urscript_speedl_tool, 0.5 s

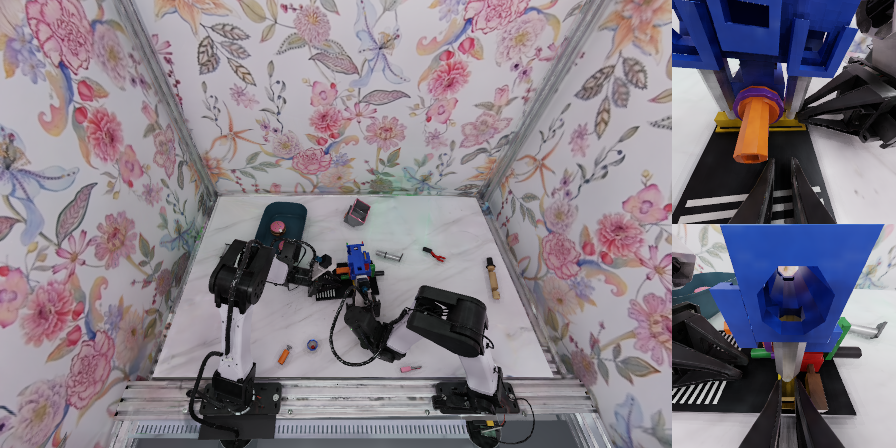R 80 845 418, -10 30 95, 99 0 11, 13. L 10 856 447, 94 35 -2, 2 -10 -99, 19. Camera 882, 1 77 63, 100 -1 0

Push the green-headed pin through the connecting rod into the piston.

speedl(in_tool([0.000, 0.000, 0.000, 0.00, 0.00, 0.00]), a=5) # right
rq_move(255) # right
speedl(in_tool([0.002, 0.002, 0.001, 0.00, 0.00, -0.01]), a=5) # left
rq_move(207) # left
